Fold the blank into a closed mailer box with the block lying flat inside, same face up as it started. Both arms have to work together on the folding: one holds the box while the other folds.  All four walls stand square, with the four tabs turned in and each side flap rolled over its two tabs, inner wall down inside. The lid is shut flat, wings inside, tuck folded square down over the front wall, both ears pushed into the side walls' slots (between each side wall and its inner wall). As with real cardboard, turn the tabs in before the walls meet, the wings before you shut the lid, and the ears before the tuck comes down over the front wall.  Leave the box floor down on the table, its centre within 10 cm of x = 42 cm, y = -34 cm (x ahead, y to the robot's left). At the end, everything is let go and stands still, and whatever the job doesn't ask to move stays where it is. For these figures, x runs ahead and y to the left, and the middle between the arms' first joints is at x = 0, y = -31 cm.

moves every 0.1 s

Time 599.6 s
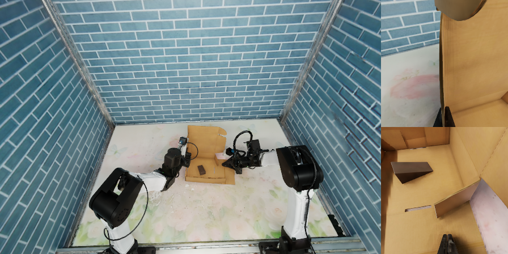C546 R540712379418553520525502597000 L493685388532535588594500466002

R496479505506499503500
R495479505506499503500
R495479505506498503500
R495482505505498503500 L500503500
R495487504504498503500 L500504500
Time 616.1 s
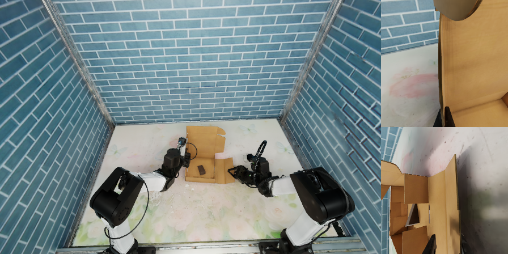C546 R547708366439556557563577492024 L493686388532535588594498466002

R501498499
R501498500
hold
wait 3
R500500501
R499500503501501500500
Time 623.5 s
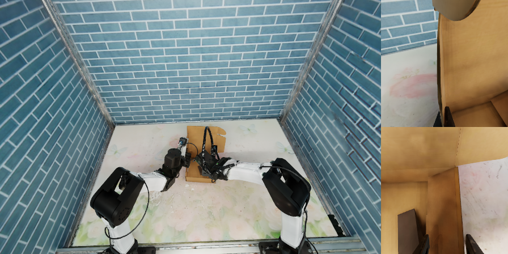C546 R524704371505580560599502489040 L493686388532535588594499466002

R508510497
R509510495
R506506497
R504503498
R502500500
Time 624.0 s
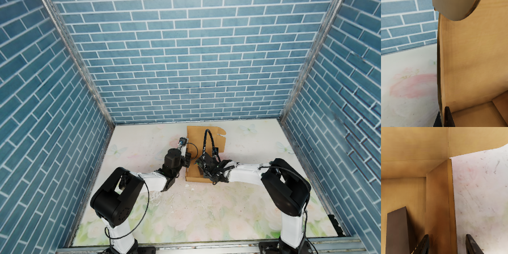C546 R526707370506580560599501489040 L493686388532535588594499466002

R503500500
R503500500
R503500499
R502499500
R501497501
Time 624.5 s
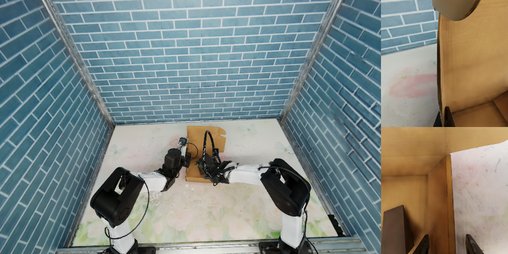C546 R526708369506580560599500490040 L493686388532535588594499466002

R500495501
R500495501
R500495500
R499496501
R499498500
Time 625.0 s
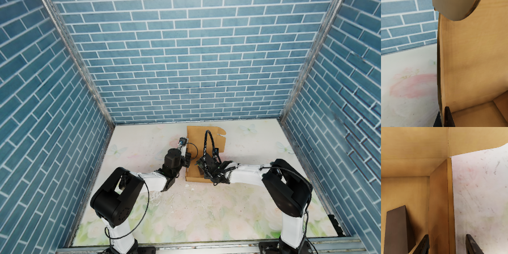C546 R526707369506579561600501490040 L493686388532535588594499466002

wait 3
R502503498496499501500
R504505495493499501500
R504503497493498501482
R505500500495499501482
R502499500496499500475
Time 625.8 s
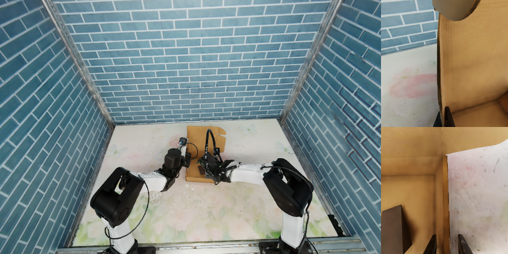C546 R528708369505581559600501490023 L493686388532535588594499466002

R500498500497499500484
R499499499497499500493
R499498500
R498498500
R498498500
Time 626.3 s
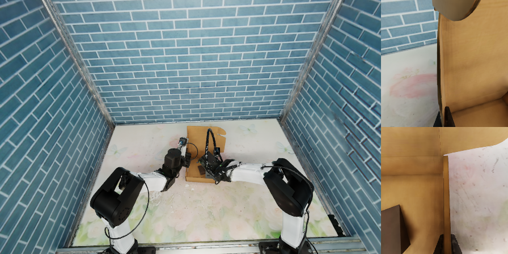C546 R528708369505582557600500491006 L493686388532535588594499466002

R498498500 L500500500500500500514
R498499501 L500500500500500500507
R498499501
R498500501 L501493502503500498500
R498500501 L502491503504500497500
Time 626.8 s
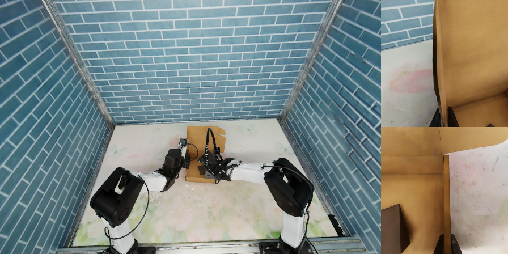C546 R528707369505583556600500491006 L492688388531539587594500466008

R498500501 L502491503504500497500
L502491503504500497500
R498500501 L498484507508494497500
R498500501 L494478510512489497500
L493482507515483496500
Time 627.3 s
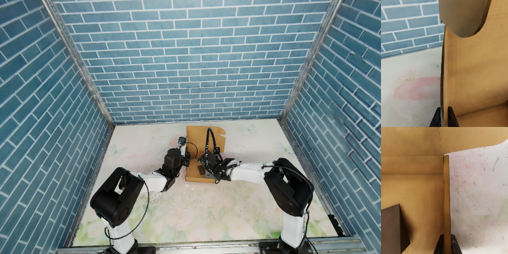C546 R528707369505583556600500491006 L492683390528530591596500471008

L496489502516480496500
L498498499516479497500
L496501498516477496500
L499505499513482496491
L503509498509487497491
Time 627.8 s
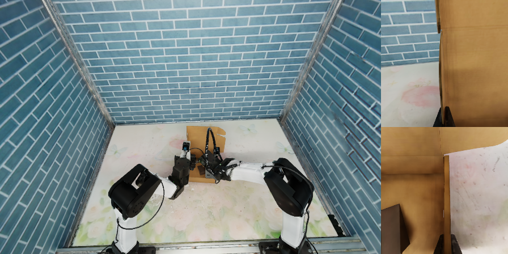C546 R528707369505583556600500491006 L494683388510513599600501490002

R500500501501500501520 L501507499505492498500
R500500501501500500520 L500506501502495499500
R501501500500500500512 L500505502
R503502498 L500506502
R503502498 L501506502
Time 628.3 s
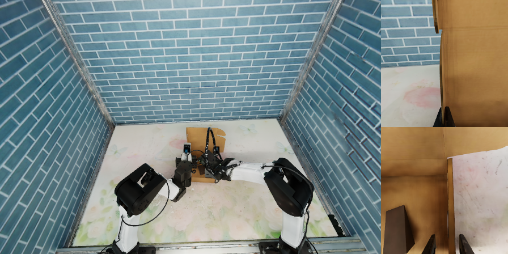C546 R527707370503582557600502491025 L494683388506509599600500494002

R503502497 L501505502
R508493492 L501505502499499501514
R512483486 L501505501499500501507
R508469489499500501500 L501505501499500501525
R503459493499499502500 L501502500499500500518
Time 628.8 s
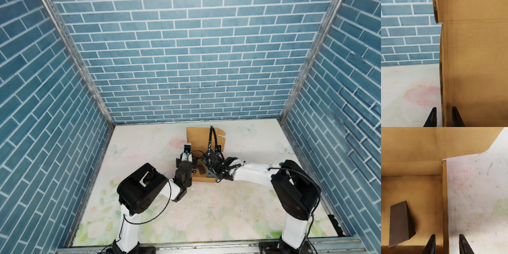C546 R528701368502582558600503491025 L494685388504509600600500496023

R500467496 L501500500499500500512
R496471499498499509500 L498506488495501500500
R497474498497498515500 L495513476490502501500
R506475498497497521500 L494504467490502501516
R512475499498497525500 L494489465493501500516
